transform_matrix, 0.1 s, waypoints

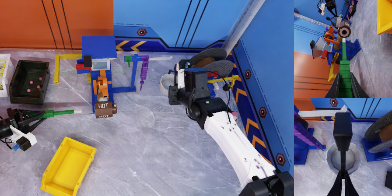R 426 -234 189, 72 6 -69, 7 -100 -2, 7. L 360 236 122, 43 -90 -12, -36 -5 -93, 20. Camera 6 2 847, 50 -16 -85, -9 -99 14
right matrix: 0.692 0.070 0.718 0.426 0.036 -0.997 0.062 -0.234 0.721 -0.017 -0.693 0.189; gripper: 0.007
left matrix: -0.830 -0.360 0.425 0.360 -0.438 -0.049 -0.897 0.236 0.344 -0.932 -0.117 0.122; gripper: 0.020

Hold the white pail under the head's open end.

right matrix: 0.654 0.066 0.754 0.419 0.019 -0.997 0.070 -0.211 0.756 -0.032 -0.654 0.180; gripper: 0.000
left matrix: -0.832 -0.362 0.420 0.360 -0.432 -0.051 -0.900 0.236 0.347 -0.931 -0.114 0.122; gripper: 0.006
